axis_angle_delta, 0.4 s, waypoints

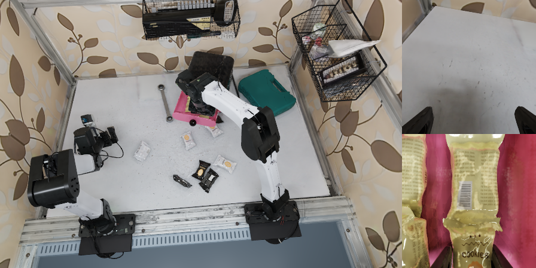R 389 -89 150, 33 -16 -93, -31 -95 5, 38. L 373 357 70, 85 6 -52, 14 -98 11, 90. Camera -193 -37 969, 50 -3 -87, -8 -100 -1

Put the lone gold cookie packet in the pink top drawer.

right position: 0.4 -0.1 1.0; rotation: 0.22 -0.98 0.00 3.3; gripper: 4.8
left position: 0.0 0.0 0.0
